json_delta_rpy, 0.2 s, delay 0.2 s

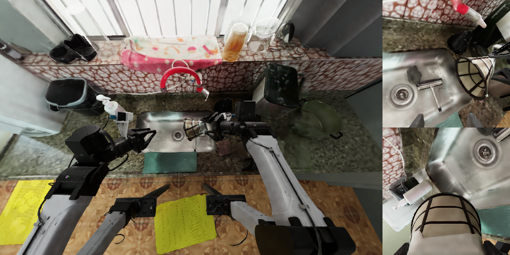R 363 -123 203, 34 73 -60, -60 -32 -73, 71. L 319 115 256, 63 -64 -44, -42 -75 51, 43. Camera 161 -45 675, 38 -2 -92, -2 -100 1

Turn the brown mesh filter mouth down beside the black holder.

{"right": {"position": {"x": 4.2, "y": -19.5, "z": -5.9}, "rotation": {"roll": -10.6, "pitch": -2.9, "yaw": 2.9}, "grip": 0.68}, "left": {"position": {"x": -0.4, "y": 0.0, "z": -0.2}, "rotation": {"roll": 0.1, "pitch": 0.1, "yaw": -0.3}}}
